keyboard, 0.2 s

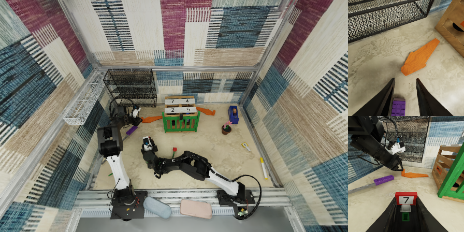R -199 808 454, -28 6 96, 96 -2 28, 37. L -301 835 658, 37 71 61, 87 -3 -50, 41. Camera 897, -2 77 64, 100 2 0

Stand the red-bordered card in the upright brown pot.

R> f3 x37
